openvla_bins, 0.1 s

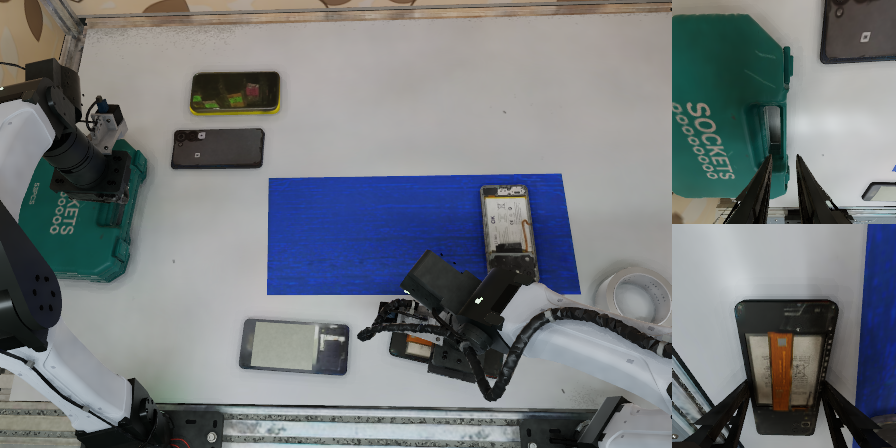R 166 171 818, -3 34 94, 23 -91 34, 73. L -342 -43 862, 6 37 93, 100 4 -8, 27. Camera 847, -6 -37 -93

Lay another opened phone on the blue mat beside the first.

128 128 128 128 128 128 177 128 128 128 128 128 128 69
